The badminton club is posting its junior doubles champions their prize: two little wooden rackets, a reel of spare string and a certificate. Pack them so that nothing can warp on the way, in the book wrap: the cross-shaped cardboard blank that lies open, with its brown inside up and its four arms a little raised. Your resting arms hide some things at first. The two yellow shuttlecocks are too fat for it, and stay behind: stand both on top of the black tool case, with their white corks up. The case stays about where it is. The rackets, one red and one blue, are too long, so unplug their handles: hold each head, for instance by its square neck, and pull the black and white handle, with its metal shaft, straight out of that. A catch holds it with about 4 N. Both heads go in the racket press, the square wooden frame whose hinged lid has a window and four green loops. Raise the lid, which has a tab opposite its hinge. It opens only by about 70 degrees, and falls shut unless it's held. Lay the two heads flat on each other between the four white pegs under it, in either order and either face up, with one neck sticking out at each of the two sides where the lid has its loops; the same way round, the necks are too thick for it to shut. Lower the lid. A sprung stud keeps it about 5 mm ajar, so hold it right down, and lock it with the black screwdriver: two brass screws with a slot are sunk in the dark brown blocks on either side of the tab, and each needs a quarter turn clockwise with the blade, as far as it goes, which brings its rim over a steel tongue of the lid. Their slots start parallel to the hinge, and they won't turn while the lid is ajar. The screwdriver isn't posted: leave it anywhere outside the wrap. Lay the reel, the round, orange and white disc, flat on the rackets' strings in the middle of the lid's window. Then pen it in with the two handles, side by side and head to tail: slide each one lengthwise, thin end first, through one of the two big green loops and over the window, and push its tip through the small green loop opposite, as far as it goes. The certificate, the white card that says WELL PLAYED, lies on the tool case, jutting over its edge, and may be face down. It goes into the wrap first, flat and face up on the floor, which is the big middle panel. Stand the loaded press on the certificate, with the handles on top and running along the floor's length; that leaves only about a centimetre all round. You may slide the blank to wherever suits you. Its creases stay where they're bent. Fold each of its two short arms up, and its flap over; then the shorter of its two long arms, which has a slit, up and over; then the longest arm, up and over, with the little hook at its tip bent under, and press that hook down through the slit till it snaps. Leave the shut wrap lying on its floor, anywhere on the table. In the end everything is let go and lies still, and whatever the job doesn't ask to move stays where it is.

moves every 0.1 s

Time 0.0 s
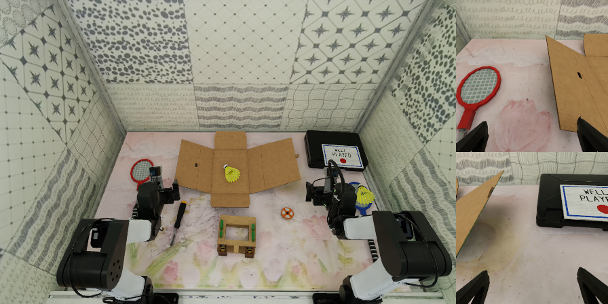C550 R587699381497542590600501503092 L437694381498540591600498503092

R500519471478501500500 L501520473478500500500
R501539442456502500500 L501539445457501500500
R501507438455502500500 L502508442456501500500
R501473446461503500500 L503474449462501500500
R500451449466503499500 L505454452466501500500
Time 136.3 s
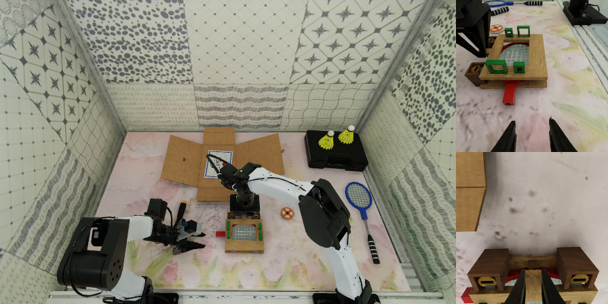C550 R513710352501600497600499498016 L479706327589545499500499400035

R500498489492499501500
R500499491494499501500
R500501494496499500500
R500501496
hold
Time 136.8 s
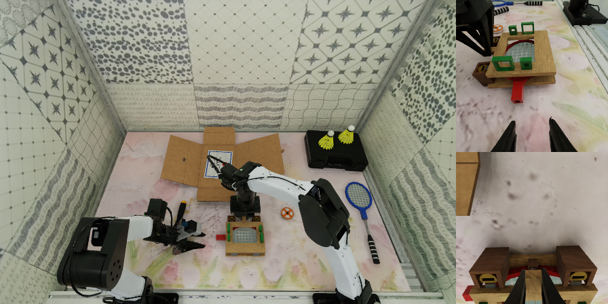C550 R514710349500599489600500500016 L479706327589545499500499400035

hold
hold
hold
R499500502501501500526
R499500502501501500526
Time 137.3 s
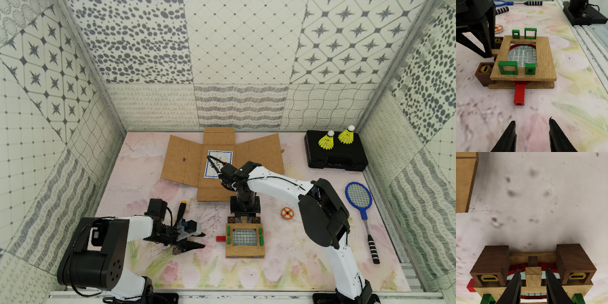C550 R513709348500599488600500500033 L479706327589545499500499400035

R499501503502501500516
R500501503
R500501503
R499501502
R499488503
R500474504
R500461504
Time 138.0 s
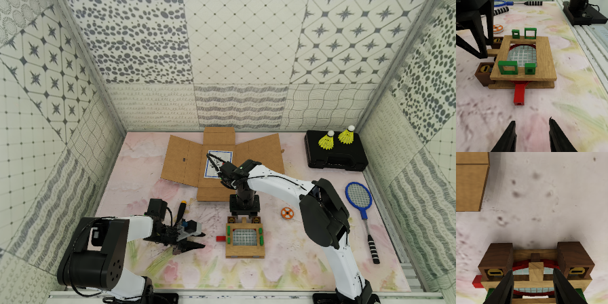C550 R512706349499599489600501499041 L479706327589545499500499400035

R502453503
R516463508508499499500
R529474514516498499500
R552480510520499498500
R563475510524498499500
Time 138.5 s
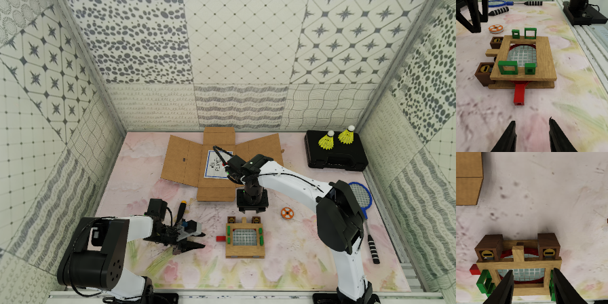C550 R522698350501600498600499499041 L479706327589545499500499400035

R567472511527498501500
R565473513528497502500
R564481513528496501500
R563486513528495500500
R563491511527494499500
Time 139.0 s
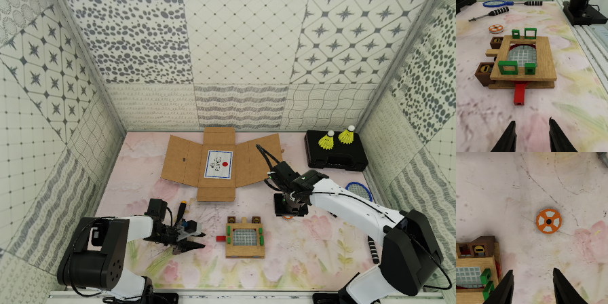C550 R551693347500597523600500499041 L479706327589545499500499400035

R563492510527493499500
R560491512528492500500
R558491512528490500500
R555488514530489500500
R552486516532487501500
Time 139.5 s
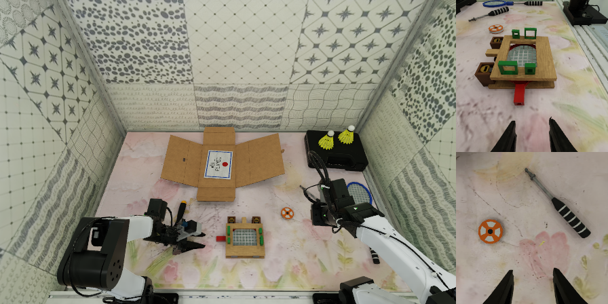C550 R580694346500588548600500499041 L479706327589545499500499400035

R554484518534487499500
R556481521537487496500
R561486517534491493500
R566490513532494490500
R566502505526497492500
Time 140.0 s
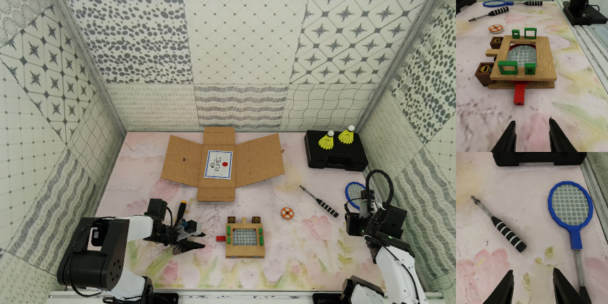C550 R607697345506572570600501491041 L479706327589545499500499400035

R565512499521499493500
R551513499517497495500
R539507503516495494500
R521490510516492491500
R510482513514491490500
